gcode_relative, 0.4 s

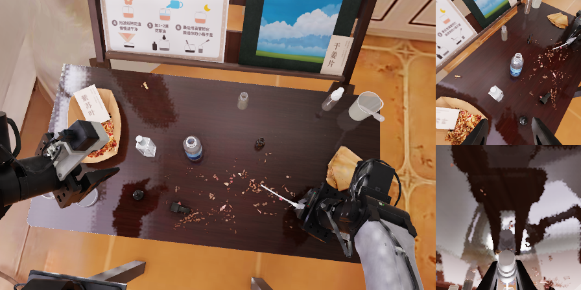R 250 -230 17, 13 33 -93, -93 35 0, 20. L 269 153 207, 46 -57 -68, -77 -64 1, 50. Camera 179 -53 760, 24 3 -97, 14 -99 0

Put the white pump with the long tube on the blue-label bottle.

T1 G91 G1 X-0.3 Y8.0 Z35.2 A-0.7 B-2.1 C4.0 S14.0
T2 G91 G1 X0.0 Y0.0 Z0.0 A0.0 B0.0 C0.0 S49.4
